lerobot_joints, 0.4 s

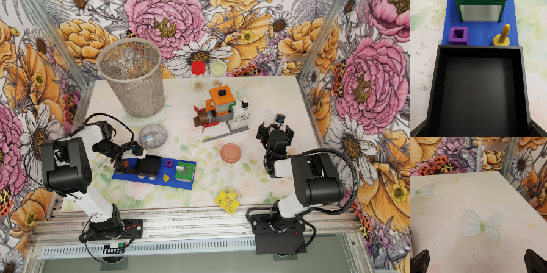R joints 3 88 19 51 18 3, 374 -342 104, 91 -28 -29, -28 -96 4, 95. L joints 8 102 58 -62 39 114, 246 232 56, -12 -66 -74, -98 18 -1, 86. Camera -155 -19 937, 51 -2 -86, -4 -100 0
{"right_j1.pos": 2.8, "right_j2.pos": 88.1, "right_j3.pos": 18.5, "right_j4.pos": 50.9, "right_j5.pos": 18.2, "right_j6.pos": 3.3, "right_grip.pos": 100, "left_j1.pos": 8.0, "left_j2.pos": 101.7, "left_j3.pos": 57.6, "left_j4.pos": -62.1, "left_j5.pos": 39.3, "left_j6.pos": 114.4, "left_grip.pos": 90}

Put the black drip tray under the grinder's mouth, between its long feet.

{"right_j1.pos": 2.8, "right_j2.pos": 88.1, "right_j3.pos": 18.5, "right_j4.pos": 50.9, "right_j5.pos": 18.2, "right_j6.pos": 3.3, "right_grip.pos": 100, "left_j1.pos": 8.0, "left_j2.pos": 101.0, "left_j3.pos": 58.7, "left_j4.pos": -65.0, "left_j5.pos": 39.3, "left_j6.pos": 114.2, "left_grip.pos": 81}
